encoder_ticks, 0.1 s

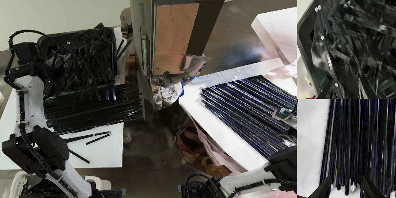R joints -66 116 108 -84 -20 -115, 205 -549 139, 29 18 -94, 73 -68 9, 50. L joints 19 119 116 -48 9 53, 526 377 205, 64 5 -77, -46 -78 -43, 39. Camera 54 12 798, 45 -3 -89, -7 -100 0
1296,3369,3272,1087,1820,744,50,2259,3398,3367,1500,2149,2651,39

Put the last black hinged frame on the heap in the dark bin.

1296,3369,3272,1087,1819,744,50,2270,3310,3301,1455,2183,2737,40
